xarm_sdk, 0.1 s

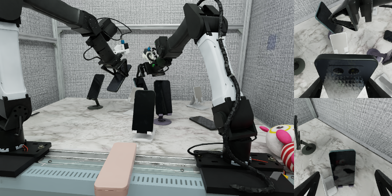R 529 -23 182, 65 57 -50, 66 -75 0, 97. L 363 76 204, 51 -38 -77, -59 -81 1, 73. Camera -438 -124 276, 97 10 -22, 10 -100 0
right.set_servo_cartesian([529.3, -22.5, 181.5, 179.7, -59.9, 41.7])
right.set_gripper_position(841)
left.set_servo_cartesian([362.8, 75.6, 203.8, 179.1, -39.6, -35.3])
left.set_gripper_position(628)

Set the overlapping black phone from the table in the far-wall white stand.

right.set_servo_cartesian([511.7, -56.3, 156.2, 179.7, -50.9, 42.1])
right.set_gripper_position(847)
left.set_servo_cartesian([363.5, 79.0, 196.2, 179.2, -35.6, -31.6])
left.set_gripper_position(534)
